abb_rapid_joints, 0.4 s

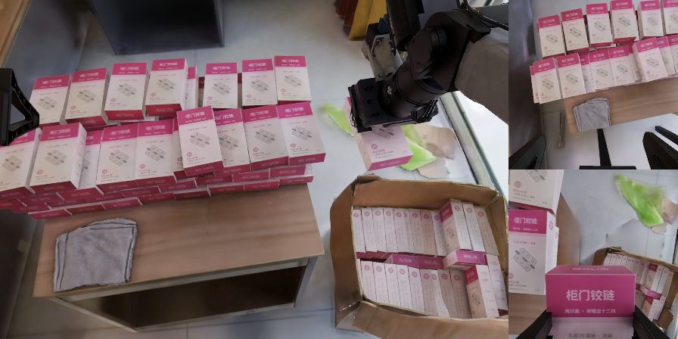R joints 12 105 90 -52 -1 -1, 429 -156 158, 38 10 -92, 24 -97 -1, 60. L joints 14 77 99 -84 6 12, 274 299 325, 48 1 -88, 1 -100 -1, 92. Camera 52 -5 609, 51 6 -86, 6 -100 -3
T_ROB_R: MoveAbsJ [11.7,105.2,90.3,-51.5,-1.3,-1.4], vmax, fine, tool0;
T_ROB_R: g_MoveTo 60.4;
T_ROB_L: MoveAbsJ [13.8,77.1,99.4,-84.2,5.8,11.9], vmax, fine, tool0;
T_ROB_L: g_MoveTo 92.1;

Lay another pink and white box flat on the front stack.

T_ROB_R: MoveAbsJ [19.2,111.9,99.9,-53.1,2.6,6.4], vmax, fine, tool0;
T_ROB_R: g_MoveTo 54.2;
T_ROB_L: g_MoveTo 92.2;
